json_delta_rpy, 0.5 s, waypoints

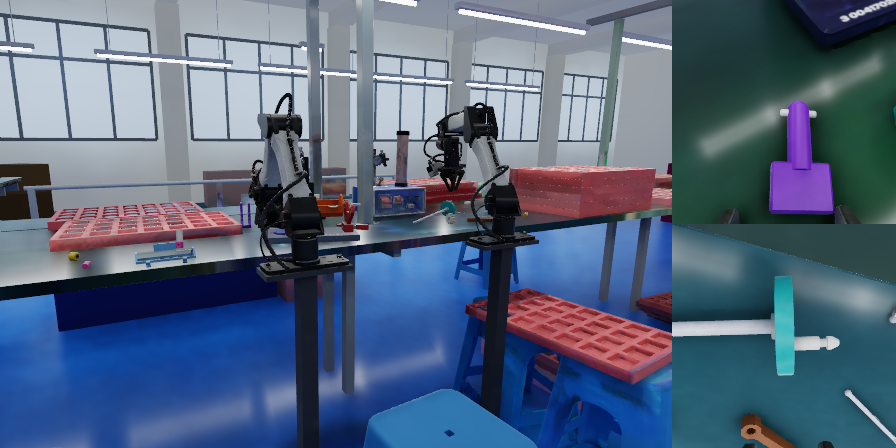R 431 -487 121, 4 -15 -99, 28 -95 15, 27. L 530 218 11, 72 -39 -57, -48 -88 0, 42. Camera -882 649 288, 89 -42 -18, -43 -90 0

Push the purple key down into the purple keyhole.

{"right": {"position": {"x": 0.0, "y": 0.2, "z": -0.1}, "rotation": {"roll": 0.1, "pitch": 0.1, "yaw": -0.2}, "grip": 0.28}, "left": {"position": {"x": 6.8, "y": -9.1, "z": 0.8}, "rotation": {"roll": -0.6, "pitch": -1.1, "yaw": 0.1}, "grip": 0.46}}
